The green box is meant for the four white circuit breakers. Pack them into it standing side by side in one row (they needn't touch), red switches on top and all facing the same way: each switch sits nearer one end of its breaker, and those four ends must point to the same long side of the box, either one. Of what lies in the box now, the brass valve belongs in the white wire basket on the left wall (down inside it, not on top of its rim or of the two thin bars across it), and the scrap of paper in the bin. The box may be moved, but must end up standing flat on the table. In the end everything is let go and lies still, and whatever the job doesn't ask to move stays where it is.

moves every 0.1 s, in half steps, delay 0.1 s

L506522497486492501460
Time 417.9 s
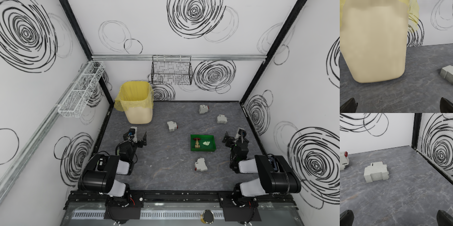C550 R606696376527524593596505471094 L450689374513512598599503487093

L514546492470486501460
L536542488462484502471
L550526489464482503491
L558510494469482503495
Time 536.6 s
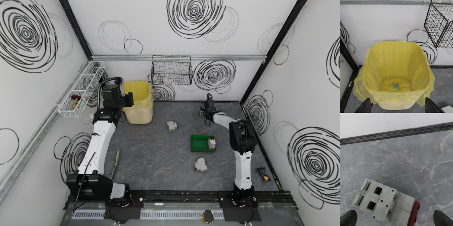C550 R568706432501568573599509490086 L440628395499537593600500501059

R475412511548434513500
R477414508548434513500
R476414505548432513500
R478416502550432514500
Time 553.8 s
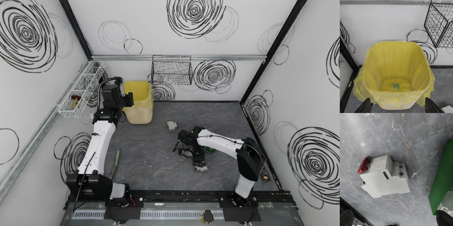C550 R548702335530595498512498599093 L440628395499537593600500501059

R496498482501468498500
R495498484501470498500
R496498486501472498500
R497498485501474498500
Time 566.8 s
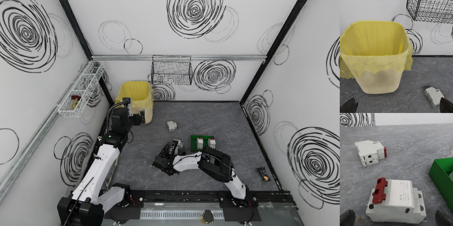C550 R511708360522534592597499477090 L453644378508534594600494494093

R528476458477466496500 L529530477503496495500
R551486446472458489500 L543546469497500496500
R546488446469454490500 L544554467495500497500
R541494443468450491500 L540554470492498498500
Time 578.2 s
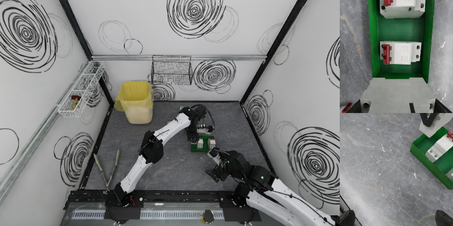C550 R556688321452575545569500572090 L539694368523597506496507400072

L504474505506500494490
L502476505506500494490
L500476504505500496490
L500478504505500496490
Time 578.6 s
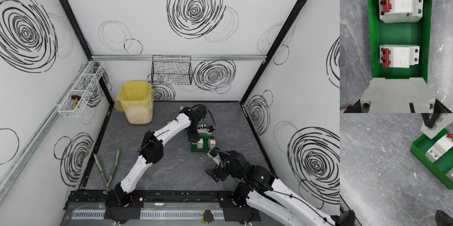C550 R556688321452575545569500572090 L540693367525597507496508400072

L499490502
hold
L498506503
L499508502
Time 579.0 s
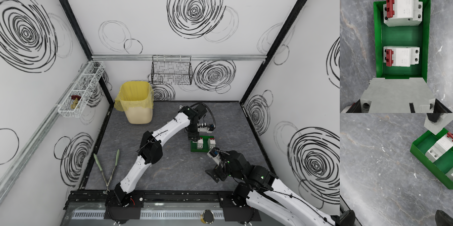C550 R556688321452575545569500572090 L540690368527596508496510401072

L499508502
L495510497498498503490
L492514493495498504490
L490516490495498504490
L494518494494498506490
L501512498494498506490
L503512502495498504490
L502530501493498508490
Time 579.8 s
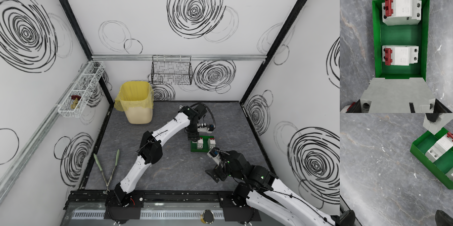C550 R556688321452575545569500572090 L541688368528596509496511401072

L495562493488498514490
L493570492487498516490
L495568493488498514490
L497566494488498514490
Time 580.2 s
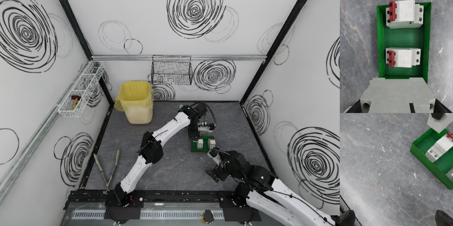C550 R556688321452575545569500572090 L541689368528596509496511401072

L497566494489498512490
L499570493489498512490
L501566494489498512490
L505566496490498510490
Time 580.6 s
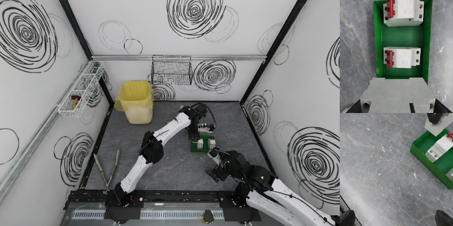C550 R556688321452575545569500572090 L541691368526596508496509401072

L507566495492498510490
L509562496493498508490
L512562495493498508490
L509558496492498510490
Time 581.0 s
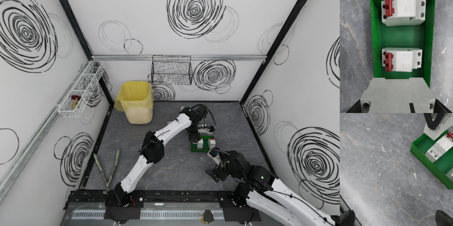C550 R556688321452575545569500572090 L542694368526596507495508400072

L506564494490498510490
L501566494490498510490
L498562492490498510490
L498560492490498510490
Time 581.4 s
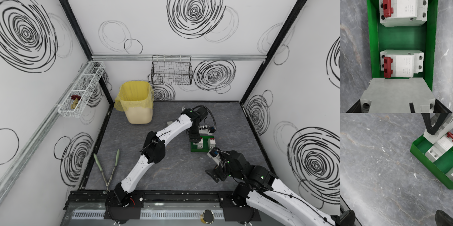C550 R556688321452575545569500572090 L543697368525597506495508400072

L498564492489498512490
L496570491488498514490
L497574489488498514490
L495580488487498516490
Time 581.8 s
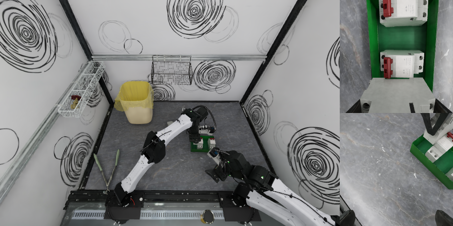C550 R556688321452575545569500572090 L543697369525597506495508400072

L495582488487498516490
L496588491486498517490
L499592493486498517490
L499598493484498516490
L498604492483498518490
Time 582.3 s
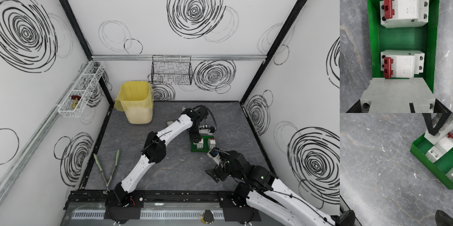C550 R556688321452575545569500572090 L543697369525597506495507400072

L500500500500500500490
hold
L498504499
L498504499
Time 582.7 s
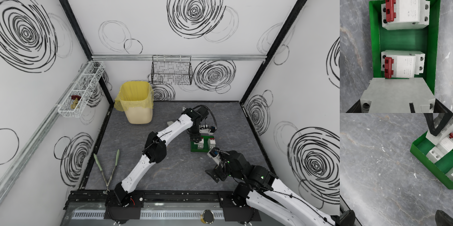C550 R556688321452575545569500572090 L544697369526596506495507400072

L488492489499498502490
L478478481501496503490
L478480481
L487480490
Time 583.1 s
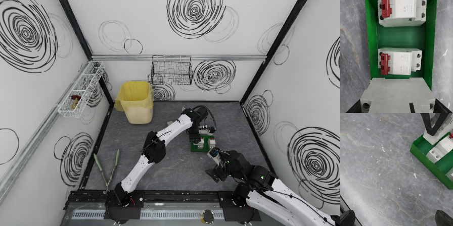C550 R556688321452575545569500572090 L542697368525597505495507400072

L498488499
hold
L497508498
L497508498
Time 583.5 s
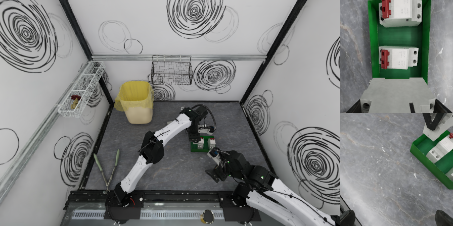C550 R556688321452575545569500572090 L542694367526596506495508400072

L497508498
L497508498
L497506496
L497506496
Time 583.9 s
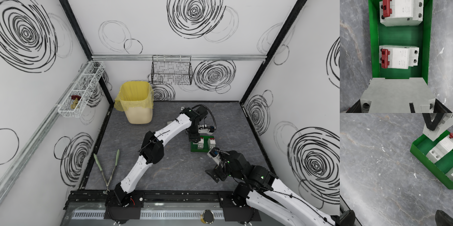C550 R556688321452575545569500572090 L541694367525597507496508400072

hold
hold
hold
hold
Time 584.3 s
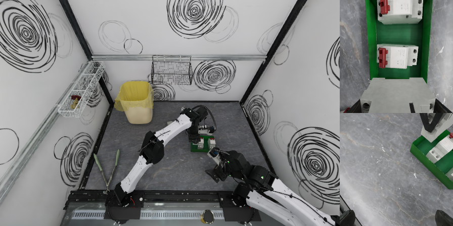C550 R556688321452575545569500572090 L541695367524597506496508400072

hold
L497502501497500501490
L494508499496500503490
L494508499
L490512497494500506490
L490518494492500507490
L486522492491498509490
L487522495491498509490
L493526501494498506490
L500528504495498504490
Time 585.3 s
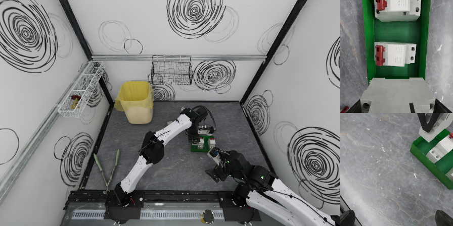C550 R556688321452575545569500572090 L540695366523597505496506400072

L506530510
L506530510
L507536508495500504490
L502546501493500508490
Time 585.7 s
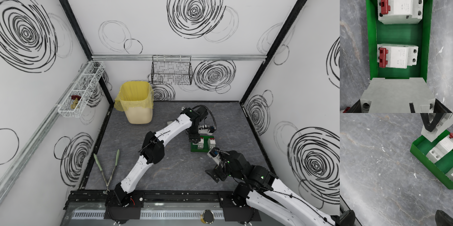C550 R556688321452575545569500572090 L541695367524597506497507400072

L503550499492500507490
L503550499492500507490
L503552499493500508490
L503554499493500508490
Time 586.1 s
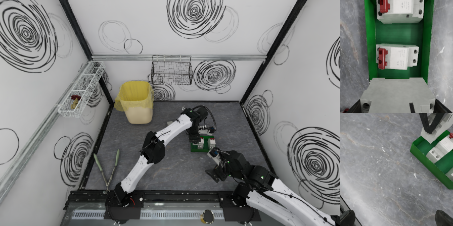C550 R556688321452575545569500572090 L541696367523597505497506400072

L503558499492500507490
L503560499491500509490
L501564498491500509490
L501564498491500509490
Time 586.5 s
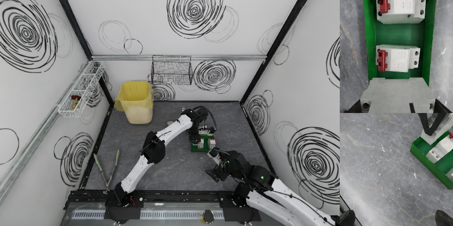C550 R556688321452575545569500572090 L542698367523597505497506400072

L501558498491500509490
L501558498491500509490
L501562498491500509490
L503558499491500509490
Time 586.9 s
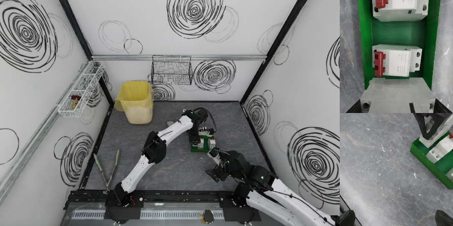C550 R556688321452575545569500572090 L542701367521598504497504400072

L503554499493500508490
L504554500492500507490
L503552499492500507490
L504554500492500507490
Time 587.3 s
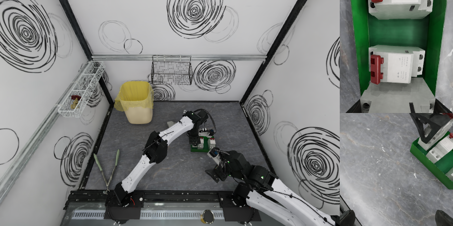C550 R556688321452575545569500572090 L542705367520598503497503400072

L505552498492500507490
L504550500493500508490
L504546497493500508490
L498540495493500508490
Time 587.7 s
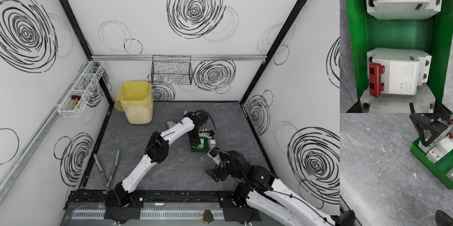C550 R556688321452575545569500572090 L543708368519598502497503400072

L497536494492500507490
L495534493492500507490
L494534494493500508490
L494534494492500507490
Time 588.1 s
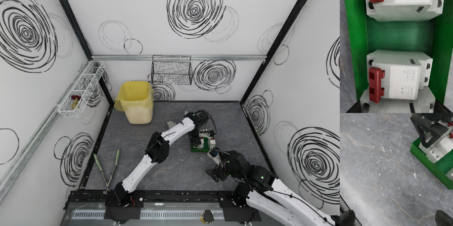C550 R556688321452575545569500572090 L543708368519598502497503400072

L495532493494500506490
L494522494495500504490
L496508495
L496504495
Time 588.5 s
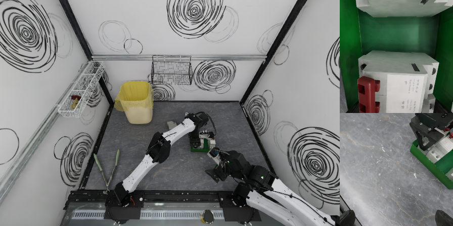C550 R556688321452575545569500572090 L543712368517599500497501400072

L496504495
L497502496
L500496500
L502494501
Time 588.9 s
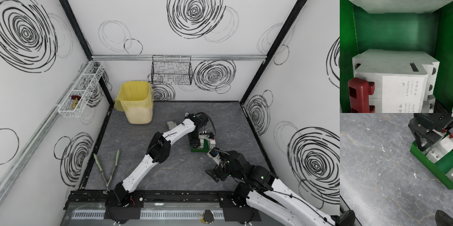C550 R556688321452575545569500572090 L542713367516599499497499400072

L502494501500500500514
L502496501500500500509
L502494501500500500508
hold
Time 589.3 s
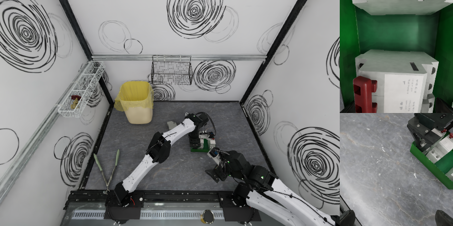C550 R556688321452575545569500572090 L543712368516599500497500400082

L499502497
L497506496
L497510496
L497510496
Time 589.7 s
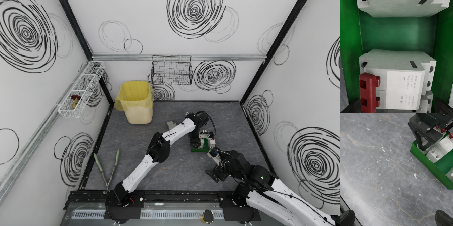C550 R556688321452575545569500572090 L543711368516599500497500400081

L497510496
L495486497501500498500
L493460496503500495500
L493430501508496490500
L498388508514492483500
L500374512516492479500
L480386507514482483500
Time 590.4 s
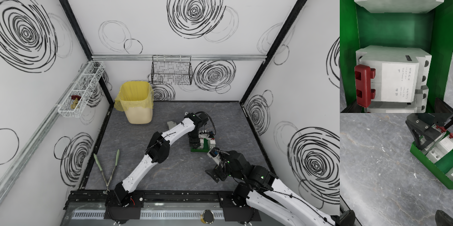C550 R556688321452575545569500572090 L542708367517599500498501400081

L459416500510472487500
L445442492510466487500
L444448501515462481500
R489478519508504507500 L449446513522462478500
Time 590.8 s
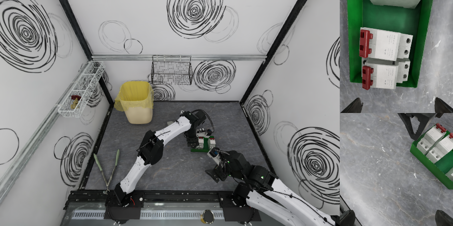C550 R556688321452575545569500572090 L535700361518598501509500400081

R479456538516508513500 L458444522525464475500
R471436557523510520500 L462448522527466476500
R461436574526514524500 L451454514524464477500
R455446585526516524500 L439458507523462479500
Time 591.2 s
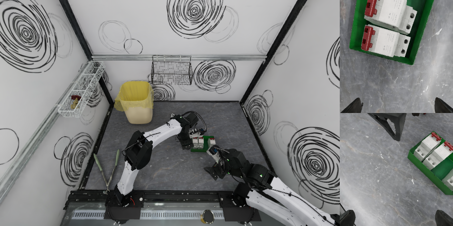C550 R554684325451572550571499571090 L526698358522597508524503403081

R449460591524516523500 L430456507524458477500
R446466593525518525500 L428454506525456475500
R447472594525520525500 L428456506525456475500
R448478593523520524500 L428458506525456475500
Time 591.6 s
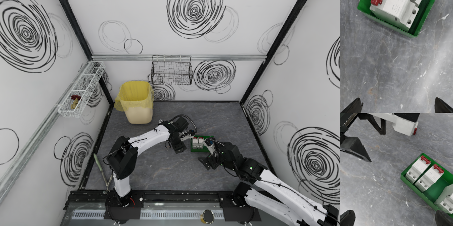C550 R547681337450564558575499566090 L513696353526595516542504409081

R449488591520520522500 L428462506525456475500
R452492590518520521500 L425464504525456475500
R454496587516520520500 L424466501525456475500
R455490585516520520500 L424468501525456475500
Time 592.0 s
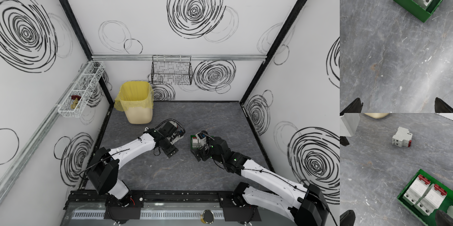C550 R539685349452561564580500560090 L501694348529592527559505419081

R454490587515520518500 L424470501525456475500
R453488588514520517500 L424472501523456476500
R449480591514520517500 L423472498523458476500
R449478591514520517500 L421474497523460476500
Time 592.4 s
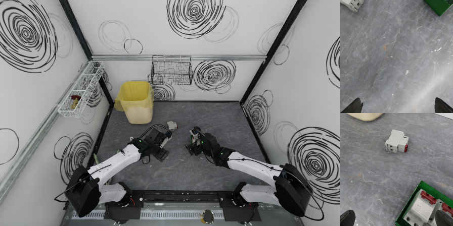C550 R533691360456560567584501554090 L488693343531587538574503433081

R451486587511520513500 L421476495524460477500
R455494585508520511500 L420476496525462480500
R456500583505520507500 L449480506520472484500
R455502580503520506500 L472484514516482493500
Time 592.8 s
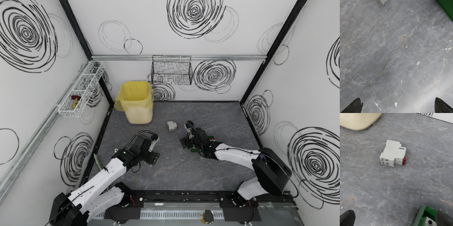C550 R525694372461559570588501548090 L476691339532581550585499448081

R458506580501522503500 L489492515511490497500
R459510578499522502500 L492494514510494499500
R462518573497522498500 L492494514510494499500
R468526565493520496500 L493490517510494499500
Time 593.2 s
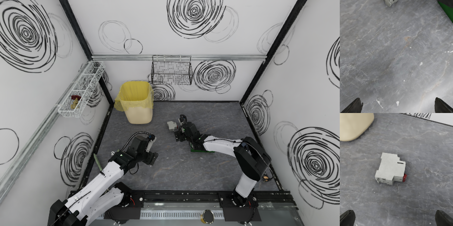C550 R517697384466560573591502541090 L474690339531580551587497451081

R483526543493516496500 L495490518510494499500
R488522534493514496500 L497488514510496499500
R486516529496512495500 L499492511507498499500
R482510533497510496500 L499494506
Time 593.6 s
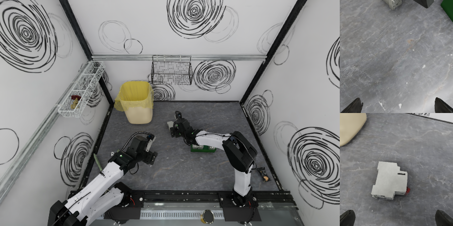C550 R512701392472563573594502535090 L473690341530578555588499453081

R486510529499510497500
R495510518498508499500
R497512514498508499500
R497510514498506499500
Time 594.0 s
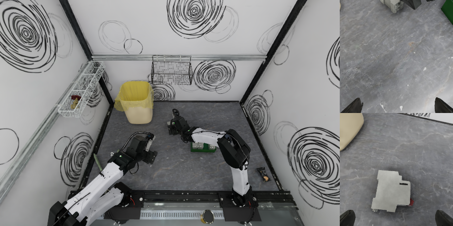C550 R509702396474563573594501533090 L473689341530577556588499453081

R493510517499508497500
R495510518499508497500
R495510518499508497500
R495510513497506496500
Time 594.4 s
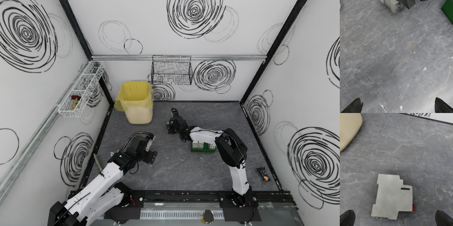C550 R507703399475563573595501532090 L473689341530577556588499453081

R498508508499506497500
R502506505
R503506502
R503506502
